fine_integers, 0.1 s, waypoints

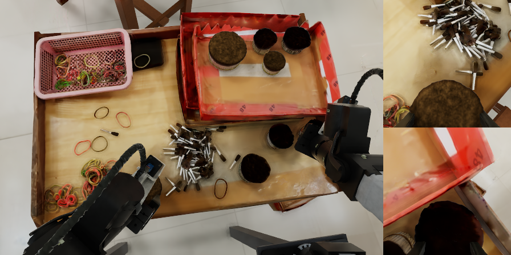R 268 -345 35, 41 -27 -87, -56 -83 0, 41. L 197 66 50, 39 -38 -84, -70 -71 0, 61. Camera 151 4 655, 27 -9 -96, -13 -99 6
26804,-34508,3520,27770,-8427,7359,4128,19706,6551,5025,26095,-10713,7732,6138

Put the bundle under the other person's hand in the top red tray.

25501,-34010,5984,27764,-8513,7222,0,19787,6466,8029,26014,-10592,7856,2105
